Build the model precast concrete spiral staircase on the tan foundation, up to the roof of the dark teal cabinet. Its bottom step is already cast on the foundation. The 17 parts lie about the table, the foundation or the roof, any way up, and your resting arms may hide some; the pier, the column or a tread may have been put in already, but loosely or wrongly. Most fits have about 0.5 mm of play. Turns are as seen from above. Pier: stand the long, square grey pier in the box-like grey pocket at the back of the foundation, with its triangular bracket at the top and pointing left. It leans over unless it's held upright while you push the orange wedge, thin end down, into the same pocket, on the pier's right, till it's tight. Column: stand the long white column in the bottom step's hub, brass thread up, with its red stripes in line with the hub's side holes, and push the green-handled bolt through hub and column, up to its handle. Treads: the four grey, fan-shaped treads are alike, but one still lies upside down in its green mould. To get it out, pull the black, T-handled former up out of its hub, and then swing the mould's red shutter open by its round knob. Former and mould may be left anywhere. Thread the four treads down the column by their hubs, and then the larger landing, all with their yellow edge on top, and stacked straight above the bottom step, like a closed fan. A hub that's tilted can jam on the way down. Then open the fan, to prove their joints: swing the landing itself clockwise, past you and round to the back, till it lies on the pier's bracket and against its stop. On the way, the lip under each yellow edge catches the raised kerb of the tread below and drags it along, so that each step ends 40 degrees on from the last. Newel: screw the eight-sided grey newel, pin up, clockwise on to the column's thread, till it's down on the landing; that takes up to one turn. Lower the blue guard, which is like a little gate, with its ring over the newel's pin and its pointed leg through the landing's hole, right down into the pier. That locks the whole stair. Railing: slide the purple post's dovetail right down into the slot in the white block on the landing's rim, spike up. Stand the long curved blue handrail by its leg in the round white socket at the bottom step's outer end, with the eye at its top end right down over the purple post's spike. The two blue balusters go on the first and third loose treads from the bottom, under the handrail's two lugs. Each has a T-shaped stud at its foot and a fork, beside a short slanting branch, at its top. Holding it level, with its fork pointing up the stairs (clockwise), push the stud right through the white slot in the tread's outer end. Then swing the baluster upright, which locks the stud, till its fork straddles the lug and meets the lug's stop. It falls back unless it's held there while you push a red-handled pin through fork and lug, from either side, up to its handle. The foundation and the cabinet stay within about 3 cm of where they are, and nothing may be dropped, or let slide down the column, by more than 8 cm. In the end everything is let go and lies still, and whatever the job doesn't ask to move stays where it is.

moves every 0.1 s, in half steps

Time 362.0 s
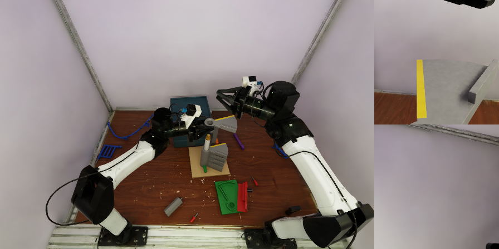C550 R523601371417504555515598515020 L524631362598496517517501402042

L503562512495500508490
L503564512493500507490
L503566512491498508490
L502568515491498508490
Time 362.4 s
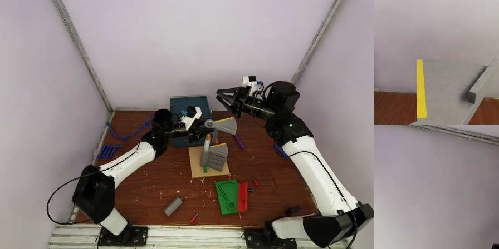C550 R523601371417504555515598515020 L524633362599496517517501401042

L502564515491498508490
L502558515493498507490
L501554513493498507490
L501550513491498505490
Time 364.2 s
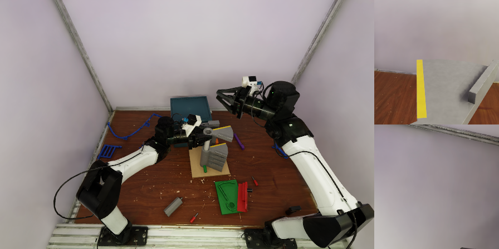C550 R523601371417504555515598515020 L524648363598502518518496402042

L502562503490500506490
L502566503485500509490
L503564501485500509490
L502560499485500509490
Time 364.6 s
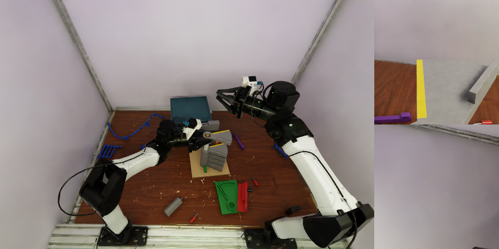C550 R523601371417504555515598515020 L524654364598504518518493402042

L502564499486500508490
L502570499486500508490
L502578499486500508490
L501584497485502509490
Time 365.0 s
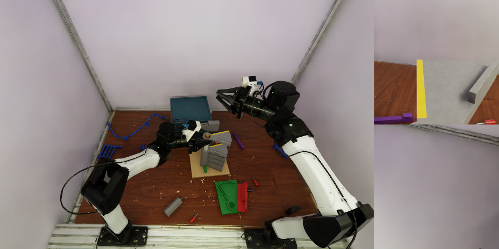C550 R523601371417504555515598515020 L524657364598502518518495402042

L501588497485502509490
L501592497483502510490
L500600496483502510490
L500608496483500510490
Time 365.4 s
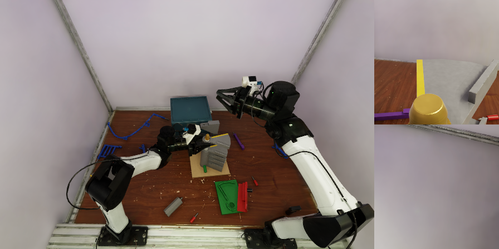C550 R523601371417504555515598515020 L524663364598501518518497402042

L500614496481500512490
L500612496481500512490
L499598494480500513490
L500564496486502508490
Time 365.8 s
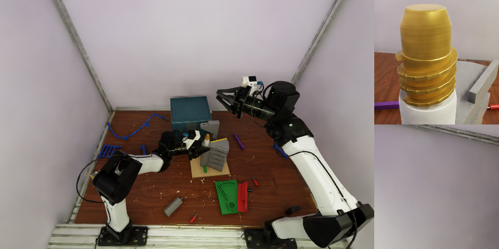C550 R523601371417504555515598515020 L524671364598501518518497402042

L501532497491502505490
L502520499495502503490
L502508499498502501490
L502508499
L502508499
L502508499
L502510499
L502508499
L502508499
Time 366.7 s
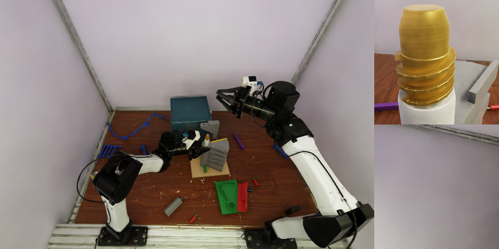C550 R523601371417504555515598515020 L524671364598501518518497402042

L502508499
L502508499
L502508499
L502508499
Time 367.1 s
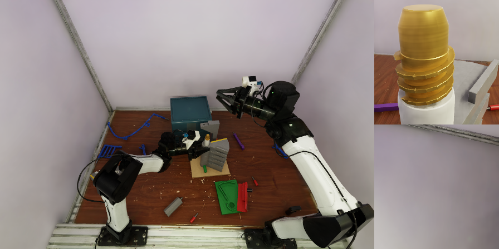C550 R523601371417504555515598515020 L524671364598500517517498402042

L501508502
L501508502
L501508502
L500508500
L500508500
L500508500
L500508500
L500508500
L500508500
L500508500
L500508500
L500506500
L500506500
L500506500
L500506500
L500506500497498502523
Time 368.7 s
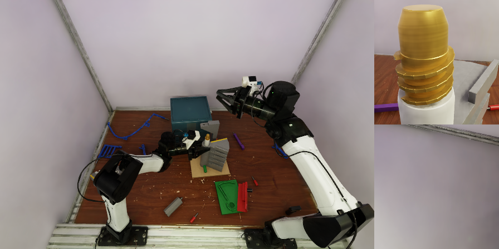C550 R523601371417504555515598515020 L524671364599501517517498401042

L500506500497498502523
L500506500498498501521
L499486498507500496500
L499470498512500493500
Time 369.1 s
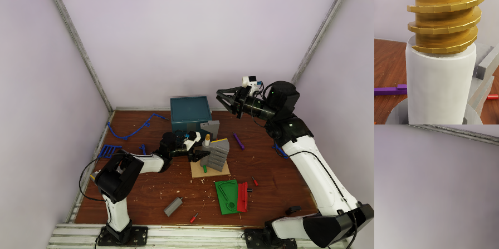C550 R523601371417504555515598515020 L524676364598506517518492402063

L499466498514500492500
L499468498512500493500
L499472498510500494500
L499476498509500495500
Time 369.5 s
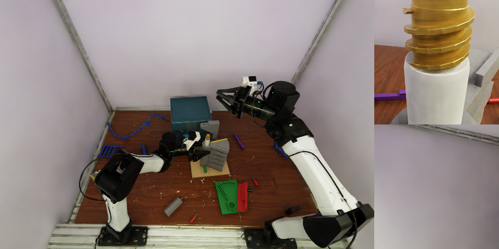C550 R523601371417504555515598515020 L524674364598504518518494402063

L499480498507500496500
L499484498
L499488498
L499494498
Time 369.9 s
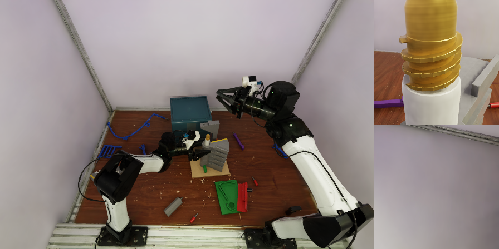C550 R523601371417504555515598515020 L524672364598501518518497402063

hold
hold
hold
L480504494
L458506488497502502500
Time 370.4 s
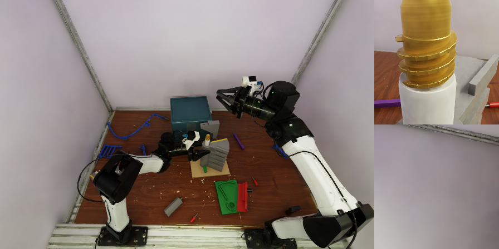C550 R523601371417504555515598515020 L523672363598502518518496402063

L435508486494498506500
L424504488493492507500
L422508480487486513500
L421518471482480516500
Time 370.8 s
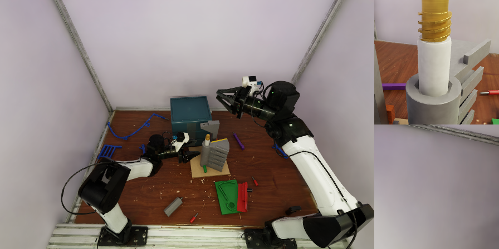C550 R523601371417504555515598515020 L510671361597505524524495403063

L429524473480478517500
L427528477478474518500
L423532477477472519500
L426534479477474519500
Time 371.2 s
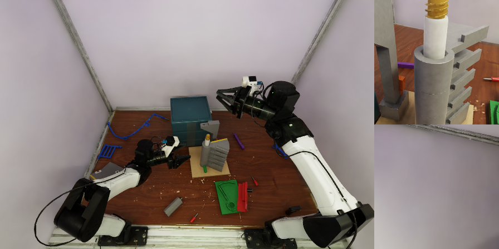C550 R523601371417504555515598515020 L498670355593512536537492407063

L424534476477474519500
L424538472475474520500
L436542476475478517500
L434542473474478518500
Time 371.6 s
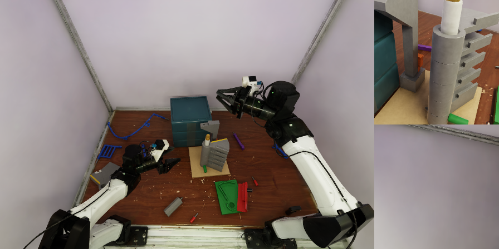C550 R523601371417504555515598515020 L487669351586519547549491413063

L428546471474476518500
L440546476474480516500
L439544469474480516500
L433548468473478517500
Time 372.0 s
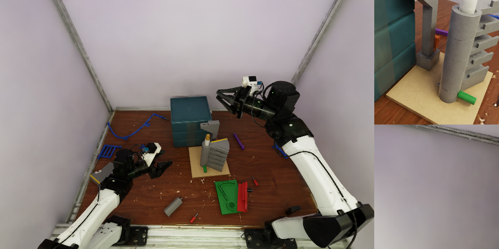C550 R523601371417504555515598515020 L477671348579526556560489420063

L444546473476482515500
L442544467476482515500
L438550463473482514500
L446544470477484512500
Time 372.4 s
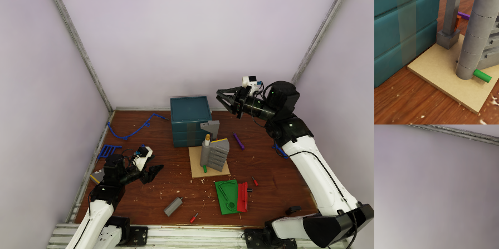C550 R523601371417504555515598515020 L466673344570533564570490429063

L445542464477484512500
L442546458475484513500
L452542464477488509500
L449536459480488510500
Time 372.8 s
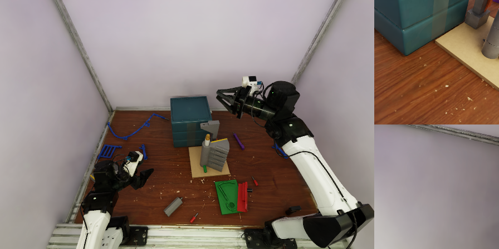C550 R523601371417504555515598515020 L456677341559540570579491439063

L448530454482490509500
L460524461483492506500
L457518461485492507500
L455514457488492507500
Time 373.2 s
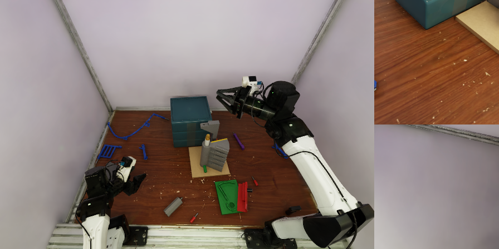C550 R523601371417504555515598515020 L445681337548548574586493449063

L462508465491494505500
L464512464491494505500
L465514463493496507500
L471510471492494502500
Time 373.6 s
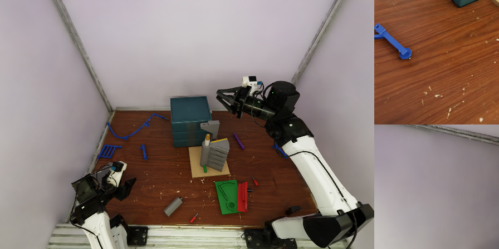C550 R523601371417504555515598515020 L434684333534553578592498461063

L466512472493494504500
L463514471491494505500
L458510474493490504500
L457512475493490504500
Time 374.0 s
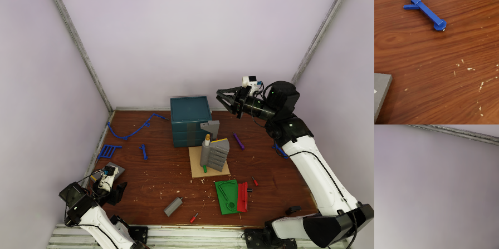C550 R523601371417504555515598515020 L424688329522558578596502471063

L455516473494492506500
L444520473493486507500
L440524471493484507500
L441524473493484507500
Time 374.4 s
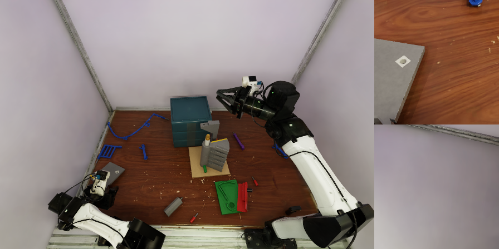C550 R523601371417504555515598515020 L413693325509562578598507483063

L444526473493484507500
L465520484495490503500
L473520486496492500500
L477522486495492496500
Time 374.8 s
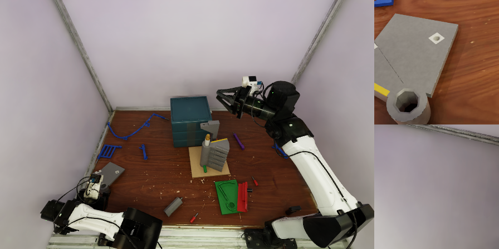C550 R523601371417504555515598515020 L404695322499565576599514490063

L476522484496490493500
L483522487496490493500
L489518490499492494500
L493516493498494492500
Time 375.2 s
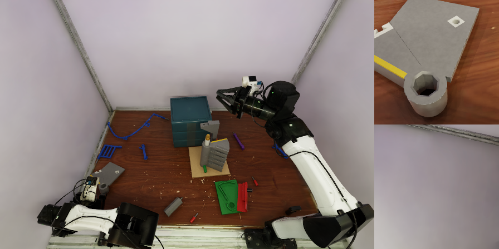C550 R523601371417504555515598515020 L400698320494566575599515495063

L497512495499496491500
L501512494500496488500
L503516493499494487500
L502518492499492484500
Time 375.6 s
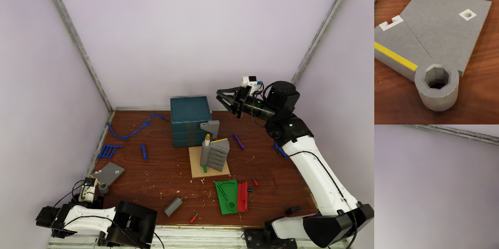C550 R523601371417504555515598515020 L398700319491567574599516498063

L506516494499494484500
L507512496501496486500
L511508498502498487500
L513508499501498486500
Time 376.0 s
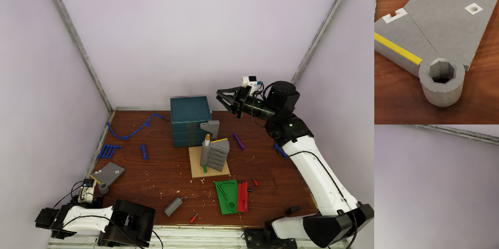C550 R523601371417504555515598515020 L396701318490567573599515500063

L514506501501498486500
L514506501501500486500
L514506501502500487500
L513502502503500489500
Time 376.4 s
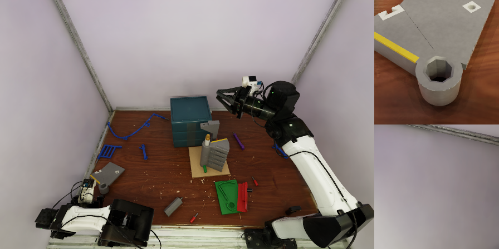C550 R523601371417504555515598515020 L397701318492568573599512500063

L510500501503500493500
L508498502
L506498501
L504498502
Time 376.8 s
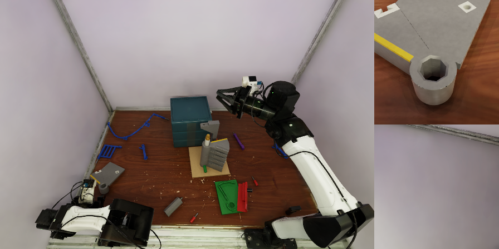C550 R523601371417504555515598515020 L398702318493568573600510500063

L502498503
hold
hold
hold
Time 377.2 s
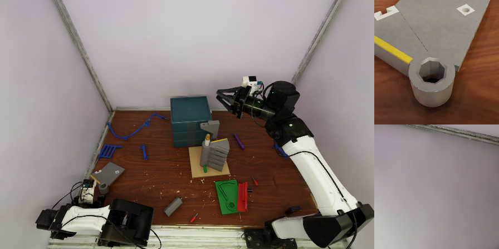C550 R523601371417504555515598515020 L398701318494567574600509500063

hold
L483514522500496504500
L465526543501492509500
L463524539502490511500
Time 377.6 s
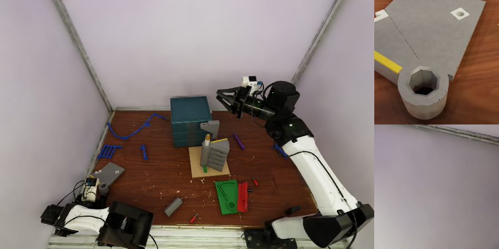C550 R523601371417504555515598515020 L400705322496567575600508498063

L458524538500488512500
L459522537500488512500
L467526539499492510500
L470522532498490508500
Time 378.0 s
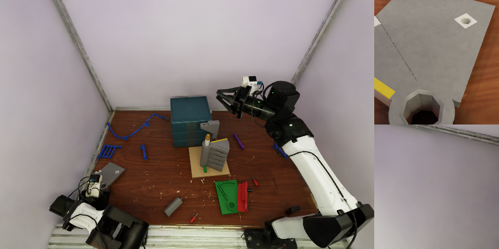C550 R523601371417504555515598515020 L399710328496566575600507498063

L469516526499490510500
L471512522499492510500
L475510517499492510500
L478508514498494508500
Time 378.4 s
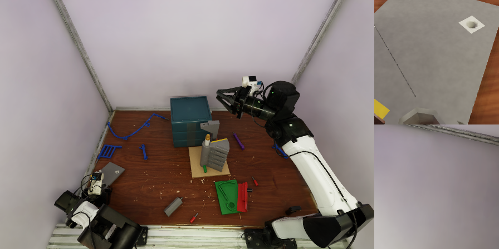C550 R523601371417504555515598515020 L399713331496567574600507499063

L481508512498494508500
L485510509497496507500
L489510509497496507500
L486508508497496507500
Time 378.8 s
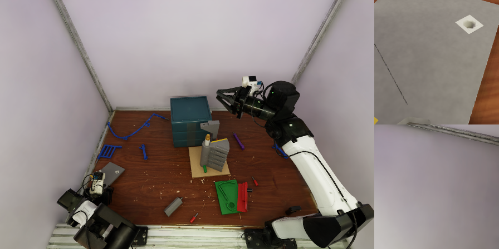C550 R523601370417504555515598515020 L400715332497567574600506498063

L483502506497496507500
L482500504498494508500
L482498504500496507500
L482496504500496507500
